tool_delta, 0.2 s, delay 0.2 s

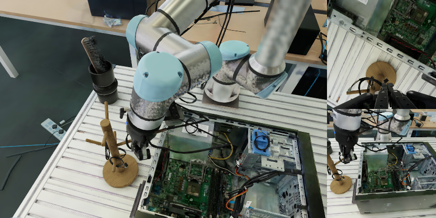R -76 534 314, -23 96 13, 26 19 -95, 4. Camera 742, 0 77 64, 100 0 0

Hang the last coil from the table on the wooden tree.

R484498514500500500497
